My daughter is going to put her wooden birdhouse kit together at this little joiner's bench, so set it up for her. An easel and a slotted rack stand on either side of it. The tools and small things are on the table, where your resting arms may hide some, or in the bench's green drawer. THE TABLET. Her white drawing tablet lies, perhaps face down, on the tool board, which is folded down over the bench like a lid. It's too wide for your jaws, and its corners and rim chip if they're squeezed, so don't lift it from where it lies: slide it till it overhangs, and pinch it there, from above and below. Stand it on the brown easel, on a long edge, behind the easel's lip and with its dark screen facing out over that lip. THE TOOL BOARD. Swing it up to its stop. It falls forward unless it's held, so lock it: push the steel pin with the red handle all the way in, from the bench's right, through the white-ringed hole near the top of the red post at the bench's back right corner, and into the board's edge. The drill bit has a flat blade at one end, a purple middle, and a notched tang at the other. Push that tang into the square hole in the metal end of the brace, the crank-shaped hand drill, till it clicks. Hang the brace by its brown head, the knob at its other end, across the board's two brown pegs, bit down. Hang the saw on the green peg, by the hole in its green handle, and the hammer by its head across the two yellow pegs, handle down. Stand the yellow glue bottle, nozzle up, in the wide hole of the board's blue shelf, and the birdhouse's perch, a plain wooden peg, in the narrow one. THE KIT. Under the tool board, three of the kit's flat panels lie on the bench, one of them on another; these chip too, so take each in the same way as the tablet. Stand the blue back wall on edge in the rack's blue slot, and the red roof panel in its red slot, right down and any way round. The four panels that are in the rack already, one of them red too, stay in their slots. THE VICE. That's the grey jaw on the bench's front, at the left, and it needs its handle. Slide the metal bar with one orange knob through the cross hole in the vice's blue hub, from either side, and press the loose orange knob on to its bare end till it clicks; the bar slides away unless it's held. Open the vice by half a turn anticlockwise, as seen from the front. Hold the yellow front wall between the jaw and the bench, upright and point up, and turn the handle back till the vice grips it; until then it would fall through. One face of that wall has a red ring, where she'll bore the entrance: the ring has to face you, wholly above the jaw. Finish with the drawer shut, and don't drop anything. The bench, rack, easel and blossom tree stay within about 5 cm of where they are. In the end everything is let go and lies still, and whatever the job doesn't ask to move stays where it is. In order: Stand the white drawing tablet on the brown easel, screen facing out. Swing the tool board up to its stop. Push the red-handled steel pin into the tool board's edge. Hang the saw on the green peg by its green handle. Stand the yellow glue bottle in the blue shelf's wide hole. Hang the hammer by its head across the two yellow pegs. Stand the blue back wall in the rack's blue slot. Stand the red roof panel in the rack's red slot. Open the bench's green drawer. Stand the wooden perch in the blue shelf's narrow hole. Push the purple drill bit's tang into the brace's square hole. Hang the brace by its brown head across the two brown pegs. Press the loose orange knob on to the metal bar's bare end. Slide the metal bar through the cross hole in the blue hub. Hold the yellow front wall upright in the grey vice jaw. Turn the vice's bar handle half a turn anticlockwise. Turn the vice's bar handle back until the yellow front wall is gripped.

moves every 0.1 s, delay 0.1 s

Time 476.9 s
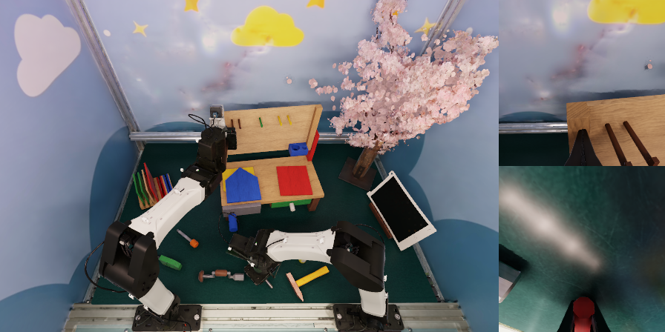C551 R513724311502600498574500567016 L478633404501505600600499499000

R522434511505512515490
R533435512506515517490
R541442513505518517490
R540448513505518517490
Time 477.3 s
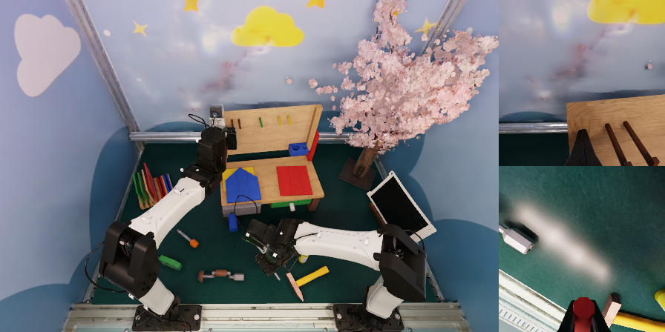C551 R522704316485599505581510558016 L478633404501505600600499499000

R537453515505518518490
R535455516506518518490
R534457517506518519490
R533458518506518519490
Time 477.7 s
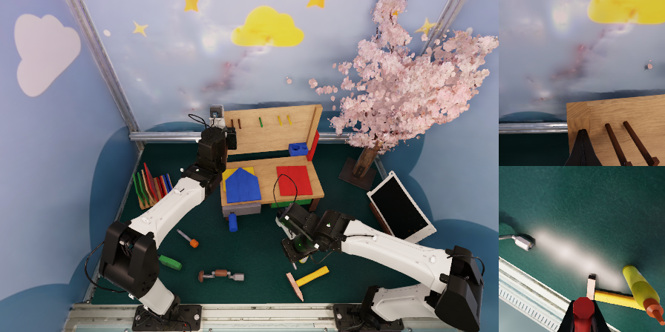C551 R535690322469594515588522543016 L478633404501505600600499499000

R533461519505517519490
R531462519505516520490
R530465520505515520490
R528465520506513520490
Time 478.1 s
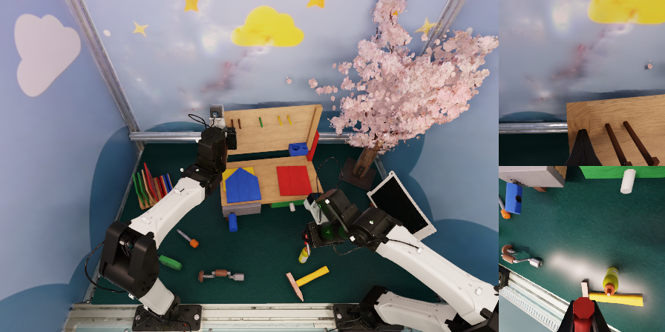C551 R547679330456585528589538524016 L478633404501505600600499499000

R526467520507512520490
R523468520508510520490
R513474513508506516490
R511473517509505516490
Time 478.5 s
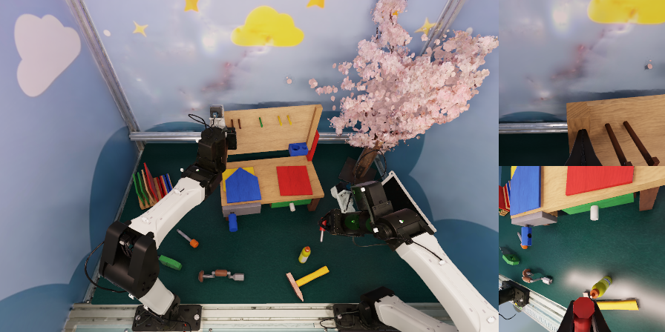C551 R558673337449576540585552509016 L478633404501505600600499499000

R513472521510507517490
R512474519510506514490
R513474522511507515490
R514472524512507517490
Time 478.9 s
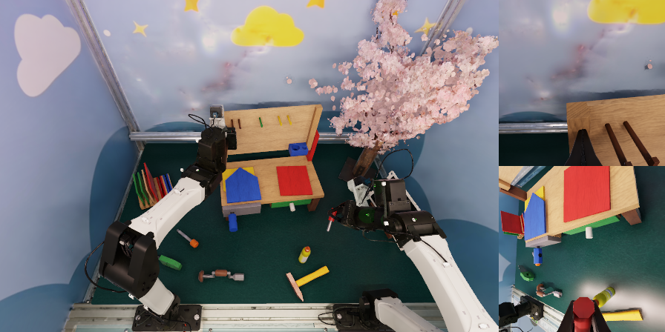C551 R564669342444568547578562503016 L478633404501505600600499499000

R512475521511506514490
R514474525511508515490
R513474528511509517490
R512479524510508514490
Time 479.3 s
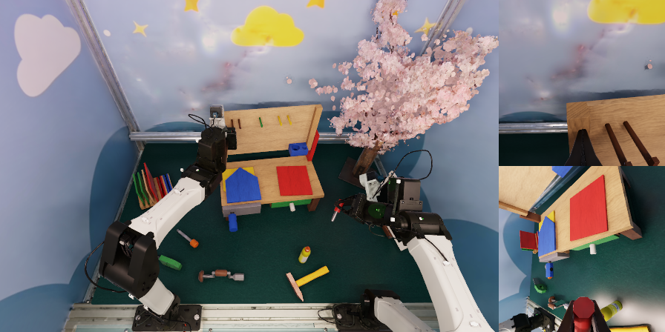C551 R570665349442557558569572498016 L478633404501505600600499499000

R515478528510510515490
R516476532512511516490
R513477527511508514490
R517477530511510514490
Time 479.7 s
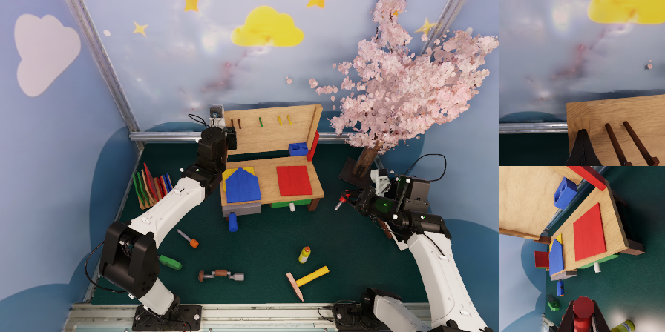C551 R576664357443547567558581492016 L478633404501505600600499499000

R518475533512511516490
R515477528511509513490
R517478531512511514490
R519475535513512515490
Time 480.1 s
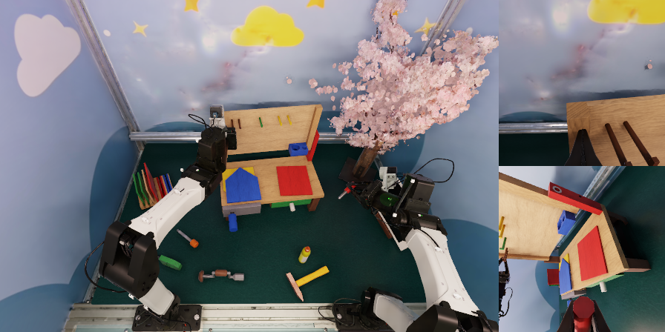C551 R581663365445538575546588490016 L478633404501505600600499499000

R516476529512510512490
R519477532513512513490
R521475535514514514490
R519477531513512511490
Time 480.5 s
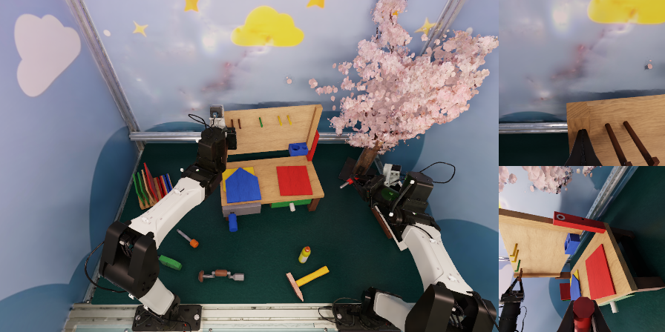C551 R586663374448527581532594489016 L478633404501505600600499499000

R522478534513514512490
R524476537514516513490
R522477532514514511490
R521480535514515512490
